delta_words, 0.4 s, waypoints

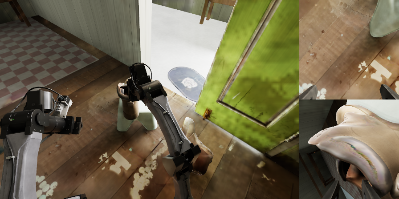R -83 490 506, -36 63 69, 11 76 -63, 34. L -337 536 323, -1 88 48, 100 1 0, 92. Camera 859, 1 75 67, 100 -1 0

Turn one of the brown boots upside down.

R left 13 down 1 away 17 tipaway 2 cw 3 tipleft 3 close 1
